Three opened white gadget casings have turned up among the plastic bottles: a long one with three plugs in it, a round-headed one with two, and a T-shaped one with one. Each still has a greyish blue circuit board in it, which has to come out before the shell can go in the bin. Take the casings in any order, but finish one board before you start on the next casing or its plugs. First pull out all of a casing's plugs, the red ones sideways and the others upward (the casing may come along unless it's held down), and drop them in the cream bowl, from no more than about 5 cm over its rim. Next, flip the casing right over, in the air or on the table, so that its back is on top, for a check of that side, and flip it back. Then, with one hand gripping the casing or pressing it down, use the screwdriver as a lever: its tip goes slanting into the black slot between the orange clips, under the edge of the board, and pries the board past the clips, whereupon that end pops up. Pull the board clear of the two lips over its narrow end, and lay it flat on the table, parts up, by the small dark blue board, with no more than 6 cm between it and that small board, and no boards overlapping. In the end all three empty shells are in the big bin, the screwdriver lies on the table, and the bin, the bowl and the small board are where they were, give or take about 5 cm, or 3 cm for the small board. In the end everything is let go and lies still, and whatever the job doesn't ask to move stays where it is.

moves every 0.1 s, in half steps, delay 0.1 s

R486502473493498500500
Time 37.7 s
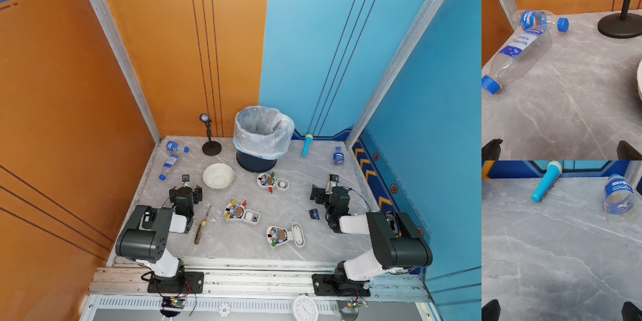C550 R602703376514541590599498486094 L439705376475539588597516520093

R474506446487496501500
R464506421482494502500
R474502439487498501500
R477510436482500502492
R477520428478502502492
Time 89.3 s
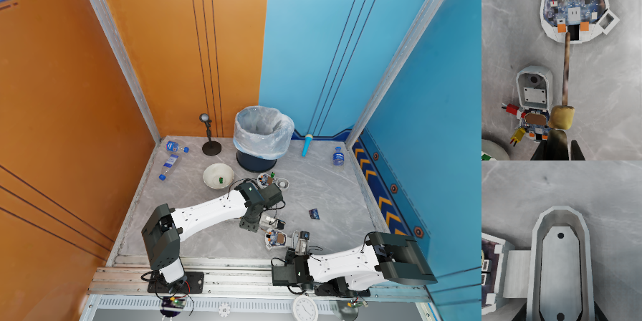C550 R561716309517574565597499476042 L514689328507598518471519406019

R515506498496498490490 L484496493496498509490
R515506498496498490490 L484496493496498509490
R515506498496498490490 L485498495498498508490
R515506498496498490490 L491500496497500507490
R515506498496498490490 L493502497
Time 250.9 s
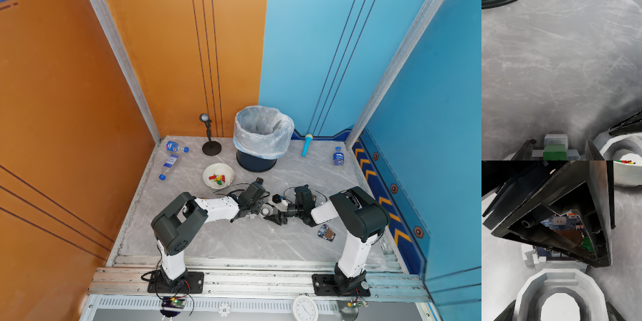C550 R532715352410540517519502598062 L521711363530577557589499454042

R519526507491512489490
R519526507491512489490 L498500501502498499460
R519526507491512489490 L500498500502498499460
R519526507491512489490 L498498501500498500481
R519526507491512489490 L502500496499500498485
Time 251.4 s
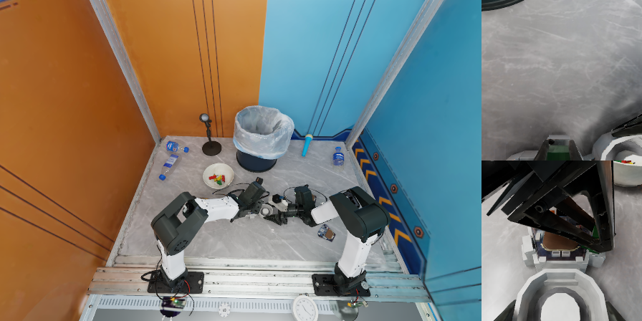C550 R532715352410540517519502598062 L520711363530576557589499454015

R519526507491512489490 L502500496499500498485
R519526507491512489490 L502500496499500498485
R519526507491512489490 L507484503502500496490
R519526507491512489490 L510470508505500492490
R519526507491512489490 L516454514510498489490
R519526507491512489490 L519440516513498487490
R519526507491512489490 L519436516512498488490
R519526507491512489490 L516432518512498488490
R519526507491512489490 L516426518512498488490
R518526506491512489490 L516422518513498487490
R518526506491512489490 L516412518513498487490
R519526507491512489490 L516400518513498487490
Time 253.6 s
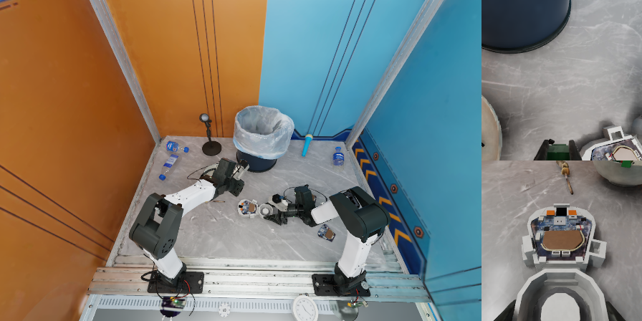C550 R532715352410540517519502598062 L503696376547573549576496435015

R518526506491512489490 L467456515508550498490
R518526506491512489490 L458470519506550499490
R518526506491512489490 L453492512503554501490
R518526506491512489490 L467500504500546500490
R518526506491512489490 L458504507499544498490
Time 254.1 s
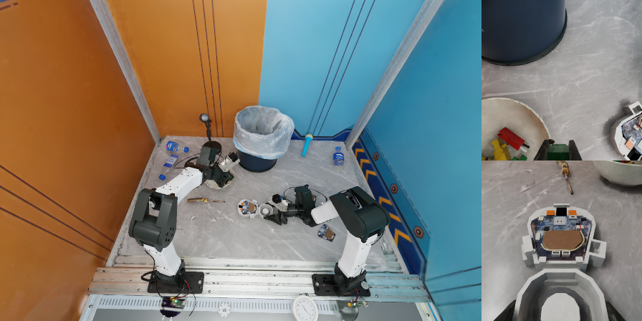C550 R532715352410540517519502598062 L491692384558572540558498419015

R518526506491512489490 L460506503499546498490
R518526506491512489490 L460506508501546497490
R518526506491512489490 L470504497500534496490
R518526506491512489490 L479504489497530495490
R518526506491512489490 L488500488499528494490
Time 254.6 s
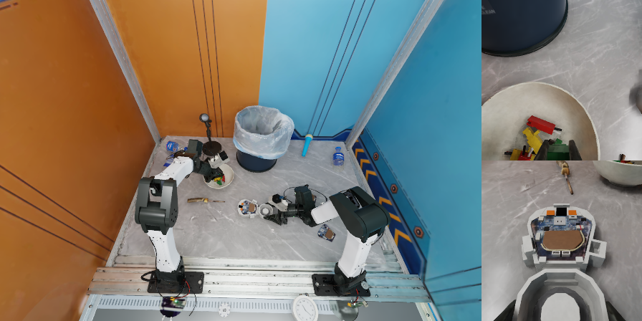C550 R532715352410540517519502598062 L481696389563573529542500409015

R518526506491512489490 L488498496499526494490
R518526506491512489490 L485502495497522495490
R518526506491512489490 L486500492496518493490
R518526506491512489490 L490496492496516493490
R518526506491512489490 L492494491496514493490
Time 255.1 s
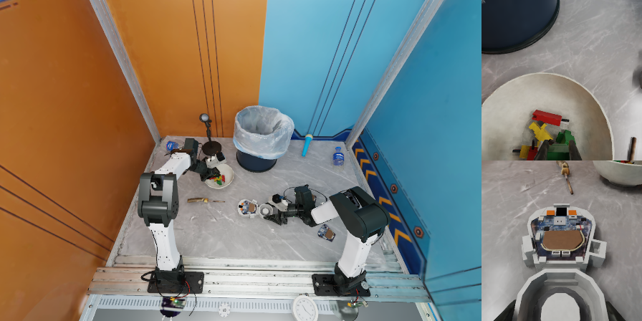C550 R532715352410540517519502598062 L477699391565573522531501405015

R518526506491512489490 L493494493496514493490
R518526506491512489490 L493496493496514493490
R518526506491512489490 L496494490495512491490
R518526506491512489490 L500492488495508491490
R518526506491512489490 L503488486495506491490
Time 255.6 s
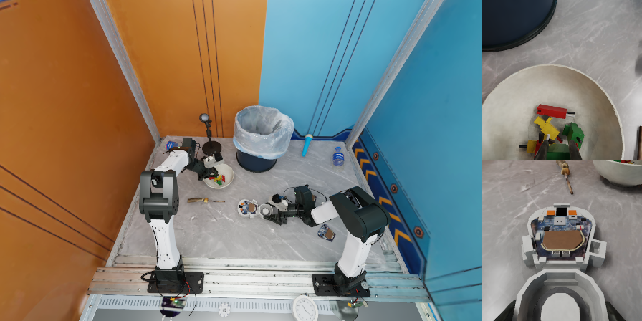C550 R532715352410540517519502598062 L474700392566573519526502403015

R518526506491512489490 L506486487495504491490
R518526506491512489490 L506486487493504493490
R518526506491512489490 L506486487493504493490
R518526506491512489490 L505488490495504491490
R518526506491512489490 L502494492497502495490
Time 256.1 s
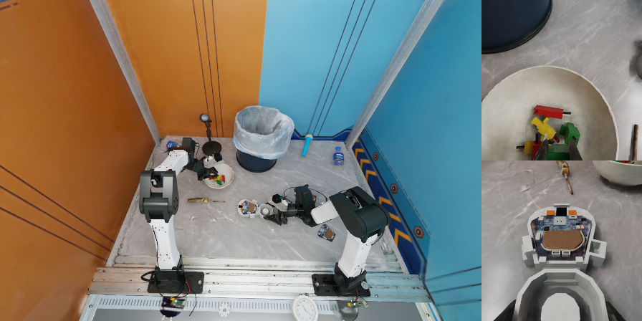C550 R532715352410540517519502598062 L475699391567572517524500403015

R518526506491512489490 L501500494
R518526506491512489490
R518526506491512489490
R518526506491512489490
R518526506491512489490
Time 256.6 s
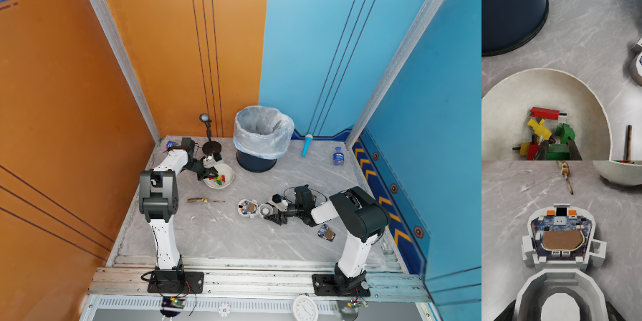C550 R532715352410540517519502598062 L475698390569571516524498403015

R518526506491512489490
R509504504496506493490 L500500500500500500523
R500480500501500497490 L500500500500500500523
R500452500503498501490 L500500500500500500519
R501422502506498506490
R498424504509496506490
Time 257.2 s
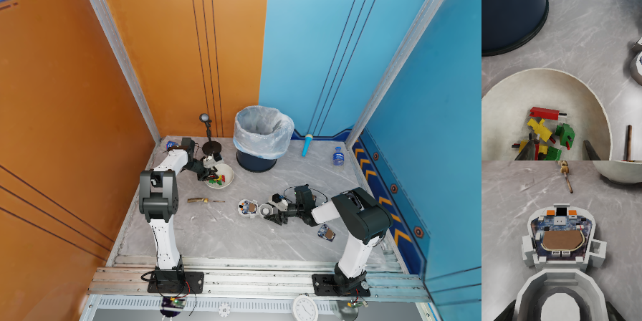C550 R533714351411542517521504598062 L475699390569571516524498403037

R492402514518492515490 L492494491500506500500
R486380523527490521490 L485488483500514500500
R481356530534488528490 L476482477500518500500
R475334536540484534490 L465496463500518500500
R476358526538484531490 L474504462497514499500
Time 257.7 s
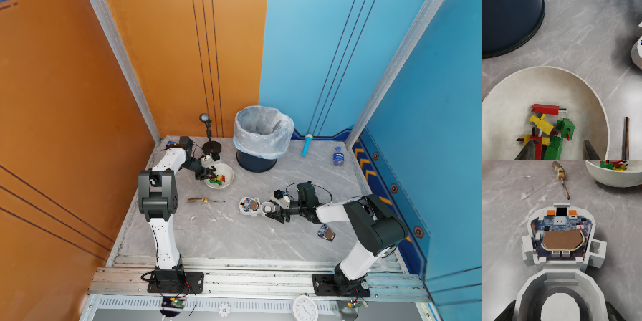C550 R534707352412543519523505597062 L473697389569571513519500402038

R475356520536480532490 L470516451496512500500
R476352515536478532490 L465522439496512500500
R476356515538478531490 L470520443496510500500
R477342516541478533490 L467512445497510499506
R478336514541478533490 L466504448503510501506
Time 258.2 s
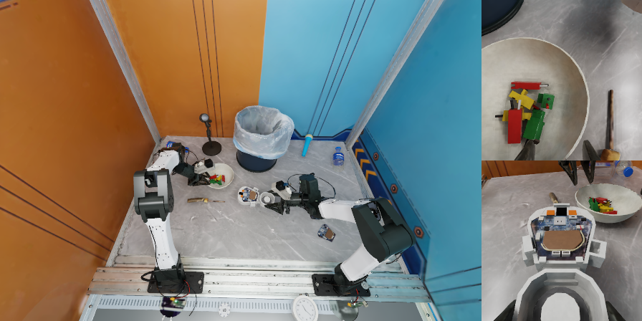C550 R532695357408534520522501598062 L465701383570571508513498401039

R480354510539480530490 L476500454502510499500
R481344512543480532490 L471498450502510499500
R486360504541480529490 L480488460503508501500
R484344508545480531490 L478494453500508500500
R486356504545480527490 L488488461500506500500
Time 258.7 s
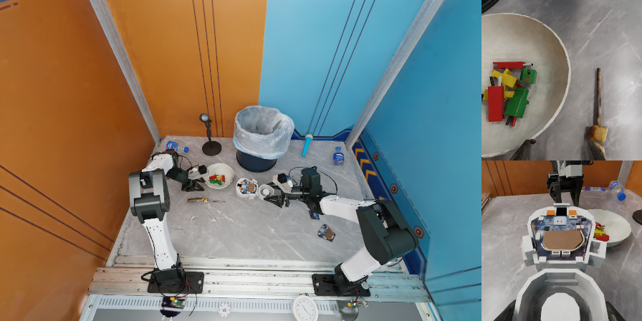C550 R530685360406526519520500598062 L459705377571571505508499400043

R484338505549480531490 L483492457501506502500
R488356500547480527490 L490488464
R487342501549480531490 L481492458499506503500
R491358496546482526490 L485490464
R488342500550480528490 L482494459497506502500
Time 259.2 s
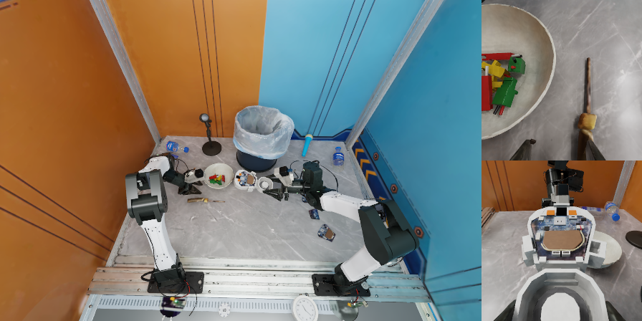C550 R528675363403518519518496598062 L456706374571570505506500400043

R489332502552480531490 L483494457497506502500
R492346498550482528490 L488494461497506502500
R493348497550482528490 L487496459495506503500
R493352497550482528490 L491494463496504505500
R490338504552480531490 L491494463495504503500
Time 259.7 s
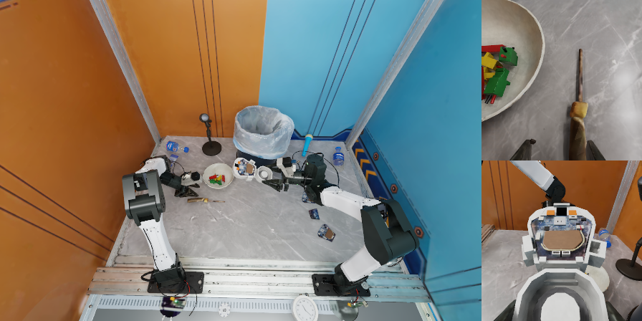C550 R526662366402506517516489598062 L453707371572569504504502400043

R491330505556482534490 L491494463495504503500
R495352496553484529490 L493490469496504505500
R499354491553484529490 L496490470494502506500
R499352491554484530490 L497490472493502504500
R496342498556486534490 L497490472493502504500
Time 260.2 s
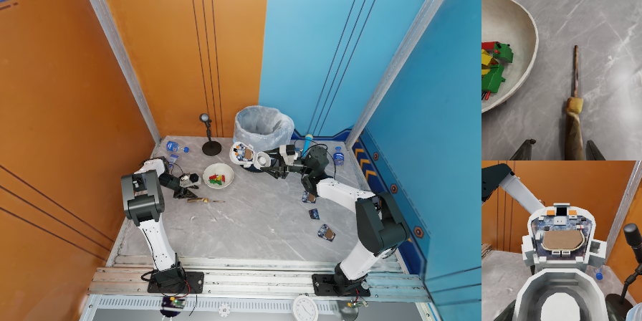C550 R523646371401490511513479597062 L452707370572569504503502400043

R502366487551490525490 L498490473493502504500
R503364482552490527490 L498490473494502506500
R503362482553488529490 L498490478494502506500
R500360488552488531490 L498494482496500505500
R505384481546492526490 L499500491
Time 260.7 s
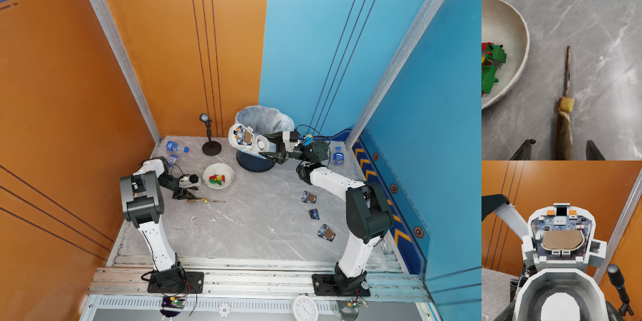C550 R521630377403475503512467594062 L452706367571570502502501400043

R508394471541494524490 L500504496
R508398471540496523490
R509398476540496523490
R507408477534498521490
R506418475530498519490
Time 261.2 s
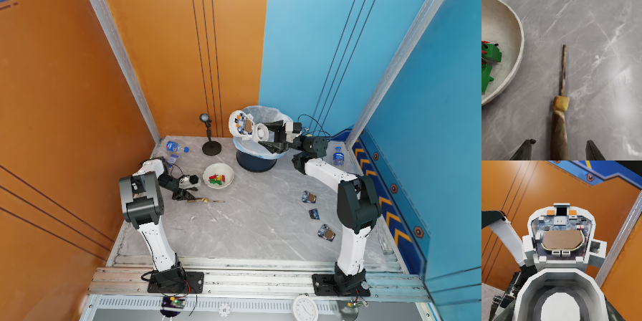C550 R520620380406467496511457590062 L452706366570571501502500400043

R506424475528500518490
R507426477528500518490
R510426478526500519490
R509426480526502519490
R510428478524502520490
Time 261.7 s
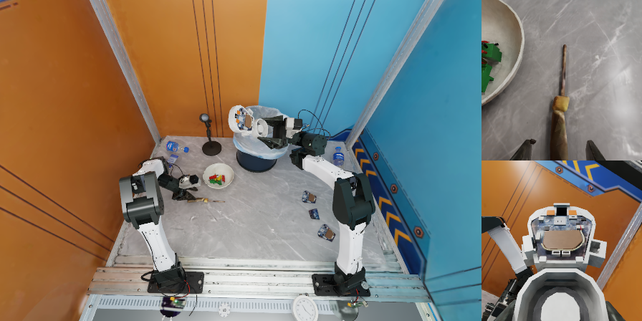C550 R519616380407464492511453588062 L452706366570571501502500400043

R511434477566522523490
R511438477607540526490
R511442477643556530490
R511442477661566533490
R511446477670570532490
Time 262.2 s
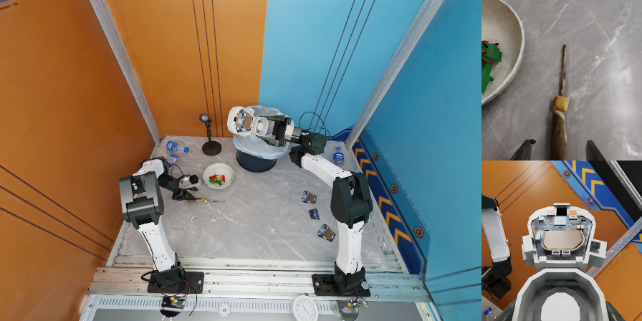C550 R519614380408463490524424561062 L452706366570571501502500400043

R511446477674572534490
R511446477675572533490
R511446477675572533490
R511446477675574533490
R512446478678574534490
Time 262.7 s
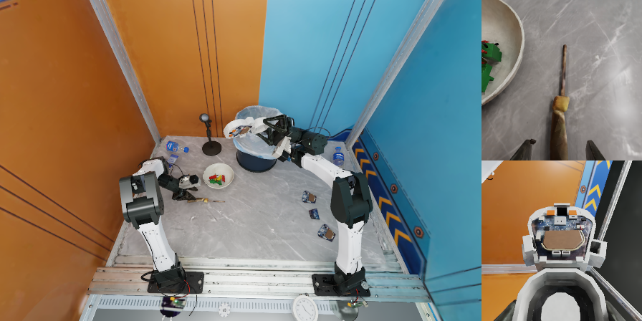C550 R519613380408464488538413467062 L452706366570571501502500400043

R512446478678574534490
R511446477678574534490
R511446477635556529490
R512448478593538525490
R512446478559522520490
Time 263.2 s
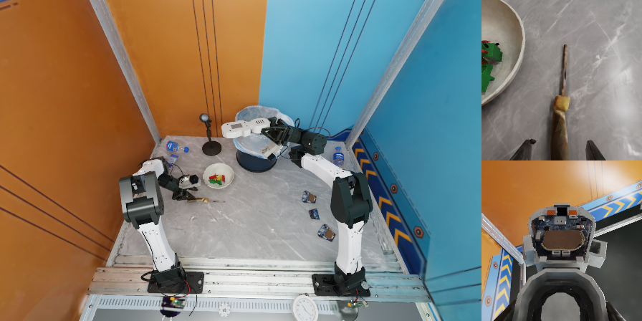C550 R519614379407465488521474406062 L452706367570571501502500400043

R512446478542514519490
R512446478534512517490
R511446477531510516490
R511448477526508515490
R510454478519504512490
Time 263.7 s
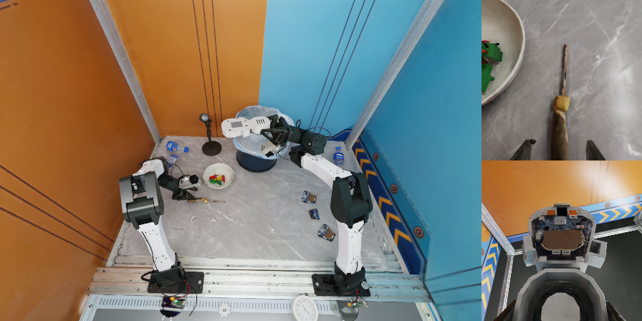C550 R519613379408463489516489402062 L452706367570571501502500400043

R509464480512502509490
R507474484508500505490
R504484488
R503488489
R502488492
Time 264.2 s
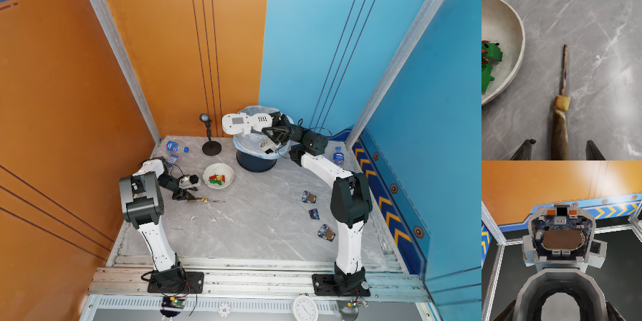C550 R520609378409460488515497401062 L452706367570571501502500400043

R501492494
R501496497
hold
R498504501
R499504503
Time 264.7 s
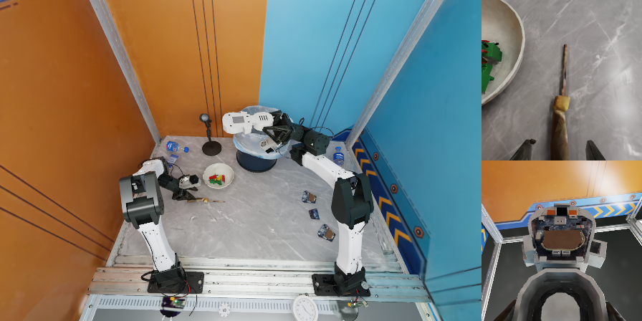C550 R520607377409460487515498401062 L452706367570571501502500400043

R498504501
R498504501
R498504501
R498504501
R498504501
R499504503
R499504503
R499504503456480494490 L507522500
R498504501416460489490 L514542501
R498504501382444483490 L519554500
R498504501364436480490 L522556494
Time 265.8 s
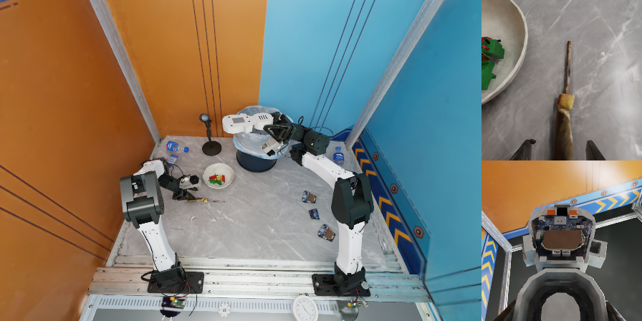C550 R520607377409459487524476406062 L452709367570571502502501400043

R499504503354432480490 L521544496
R501504502349430480490 L517534497
R500504500346428479490 L513524499
R500504500345428478490 L513522494
R499504503344428479490 L512516493
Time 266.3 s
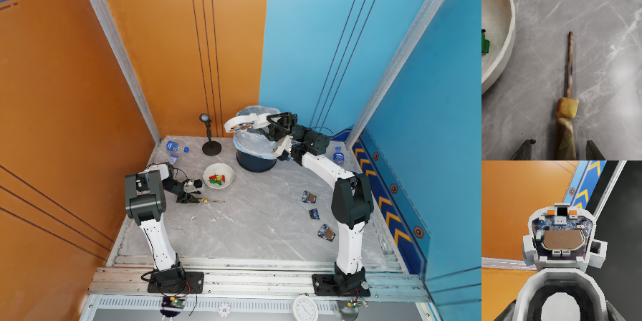C550 R520607377410458487544415471062 L454716368570572502502501400043

R499504503344426479490 L511514491
R499506503341426478490 L510510489
R499506503341426478490 L509508488
R505536497375450476490 L509508488495498496500
R514564492411472473490 L509506488495498496500
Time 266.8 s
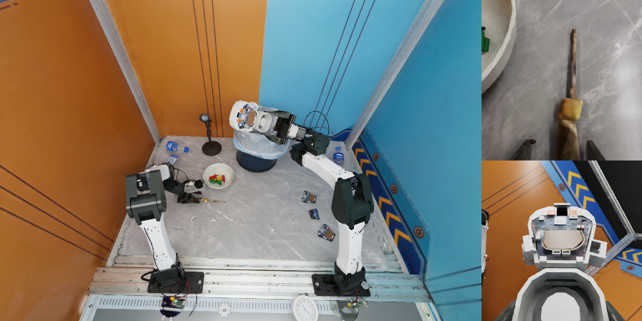C550 R520607377410457488526428564062 L455717368570572503503502400043

R518588487439488469490 L508504490
R519598486459494467490 L504502495
R523608491466498464490
R523612491471500464490
R521616489475500464490
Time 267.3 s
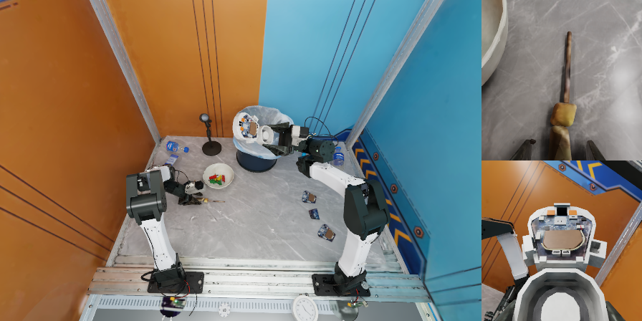C550 R524619373405468497513453588062 L456718367571571502503500400043

R521618485478498464490
R521618485479498466490
R516596488486496473490
R516596488486496473490
R518602484486496473490
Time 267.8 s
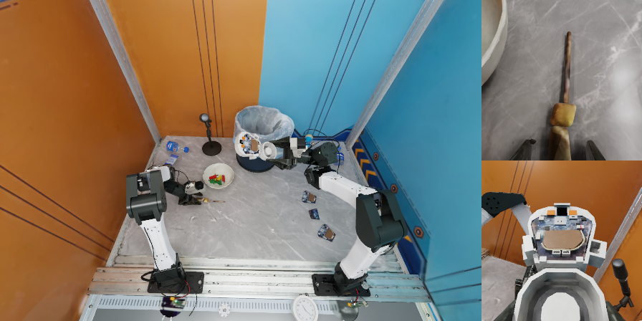C550 R527635371401484503508464593062 L456718367571571502503500400043

R523616476482496471490
R521598477485494476490
R520600476484492477490 L500500500500500500460
R521606473484490477490 L500500500500500500460
R522612468482490478490 L500500500500500500479
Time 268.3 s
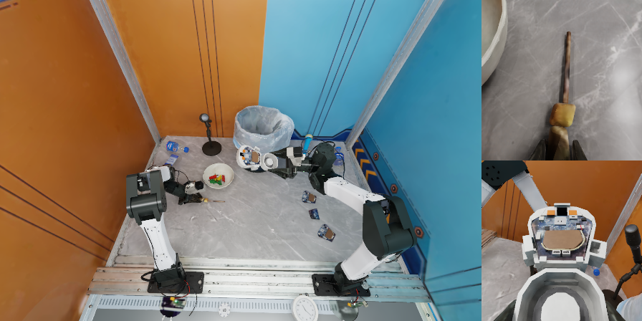C550 R530649369400498508508472596062 L456718367571571502503500400020

R524614466482490478490 L500500500500500500482
R523614465483492480490 L500498500500500500482
R523612465483492480490 L498498501500500500482
R518584468487490487490
R518582468487488490490
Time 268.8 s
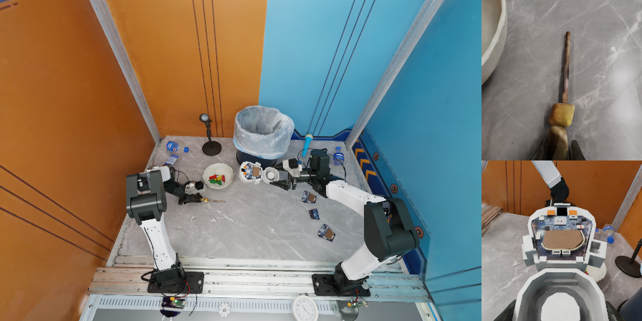C550 R534667367402515510507480598062 L456718367571571502503500400019

R519588465485488491490
R522604463482490490490
R517592466481490493490
R515598467477490493490
R515598467477490493490
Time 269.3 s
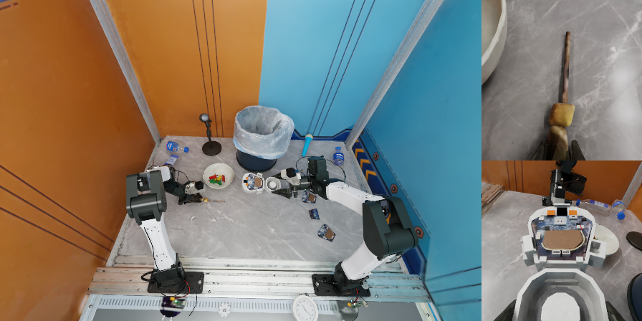C550 R537680364404526510506484598062 L456718367571571502503500400019

R519608465477492493490
R516590465477492497490
R514590466477492497490
R511590468480490498490
R512598467478492499490
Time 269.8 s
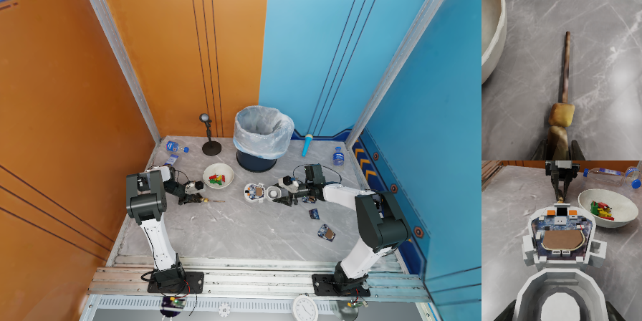C550 R540694362408537509506490599062 L456718367571571502503499400019

R510578466480492503490
R505568466482492504490
R500556474485492507490
R497558476485492509490
R496550474486492511490
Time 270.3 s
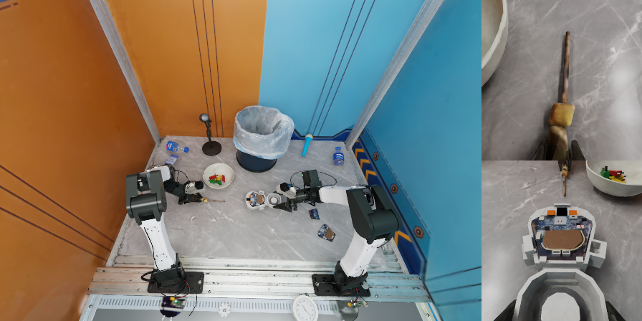C550 R542707361411545508506495600062 L456717367571571502503499400019

R495542473486492511490
R495534473487490513490
R493532474487490513490
R495532473487492513490
R498532473486494508490
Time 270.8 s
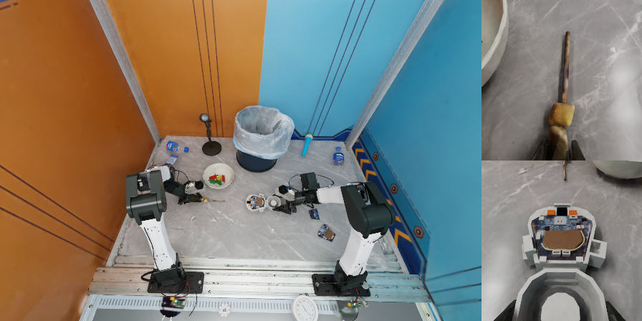C550 R542713361412547507507497600062 L456717367571571502503499400019

R501536471484496505490
R504542469483496503490
R504544469482496502490
R504544469482496502490
R504544469480496503490
R504542469480496503490
R504542469482496502490
R503540467482496502490
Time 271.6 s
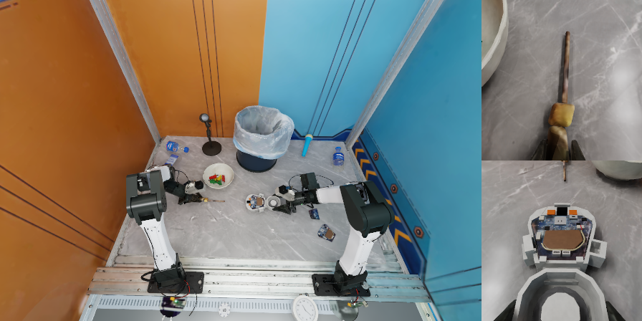C550 R542713361411546507506497600062 L456717367571571502503499400019

R504534469485498498490
R504528472486498497490
R503520477489500497490
R503520477489500497490
R504520479489500497490 L503468501502502508490
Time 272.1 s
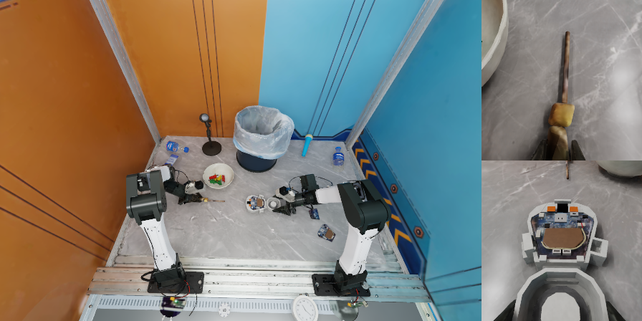C550 R542715361411544505505499600062 L456717367571571502503499400019

R503520477489500497490 L504434500505502516490
R503520477488500496490 L524414497509502530490
R503520477488500496490 L544404494513504541490
R504520476488500496490 L562410490517504551490
R504520479489500497490 L565428488515500554490
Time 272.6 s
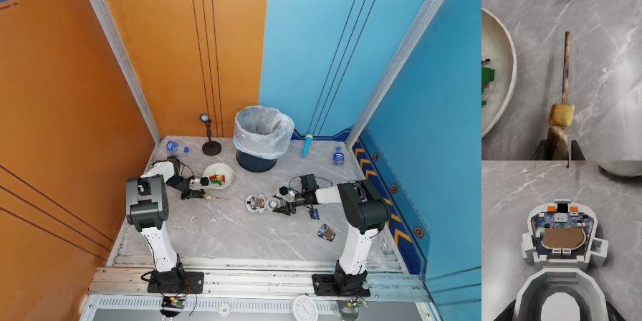C550 R542715361411544505505499600062 L462706367563578503499504400019

R504520479489500497490 L562442490513494560490
R503520477489500497490 L556446499516492561490
R503520477489500497490 L553440505522490562490
R503520477489500497490 L548434510525488560490
R504520476488500496490 L537440510525486555490
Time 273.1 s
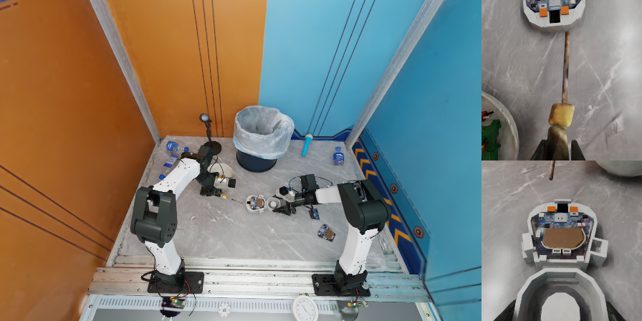C550 R542715361411544505505499600062 L482695362535594503488508401019

R504520476488500496490 L522452512524486546490
R503520477488500496490 L507468515519486538490
R503520477489500497490 L498484515515486533490
R504520479489500497490 L498494520512488528490
R503520477489500497490 L500496519512490523490
